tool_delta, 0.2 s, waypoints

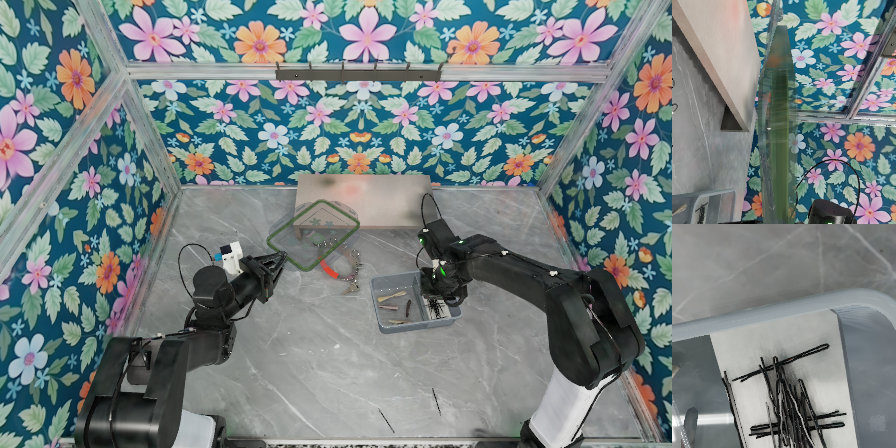R 239 827 457, 1 98 21, 100 0 -7, 13. L -115 703 475, 64 10 77, 6 -99 9, 11. Camera 886, 0 78 63, 100 0 0

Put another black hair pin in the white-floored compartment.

R497502479499498500501 L500500500500500500489
